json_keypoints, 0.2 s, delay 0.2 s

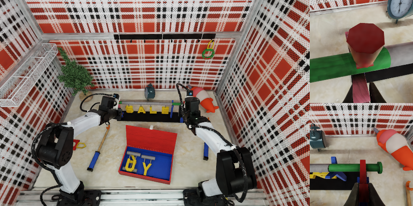R 434 -248 189, 85 -3 -53, -3 -100 0, 12. L 464 167 101, 66 -15 -74, -22 -97 0, 20. Camera -124 -61 882, 65 -1 -76, -1 -100 0
{"right": {"points": [332.2, -245.0, 253.1, 434.2, -232.2, 189.2, 433.2, -264.2, 189.1]}, "left": {"points": [384.9, 185.7, 189.1, 459.6, 147.7, 100.9, 468.6, 186.9, 100.9]}}

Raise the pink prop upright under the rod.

{"right": {"points": [311.1, -242.5, 252.2, 413.0, -233.7, 188.2, 412.1, -258.3, 188.2]}, "left": {"points": [384.1, 185.3, 189.0, 459.4, 148.0, 101.0, 468.1, 186.2, 101.0]}}
